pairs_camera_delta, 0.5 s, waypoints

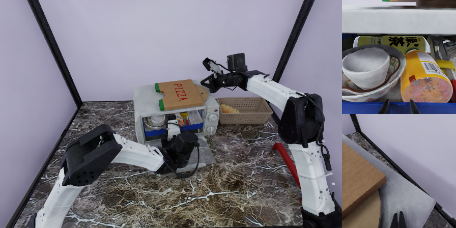R 154 -149 874, -68 -4 73, 64 -52 57, 0. L -1 67 786, -19 -52 83, 98 -17 12, 22. Camera 684, -2 -75 -66

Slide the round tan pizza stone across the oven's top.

R: position x=+1 y=+7 z=-1 rotation rx=-0.7 ry=+0.5 rz=-0.5 | L: position x=-2 y=+6 z=+25 rotation rx=-2.0 ry=-0.1 rz=+1.3 grip=+1
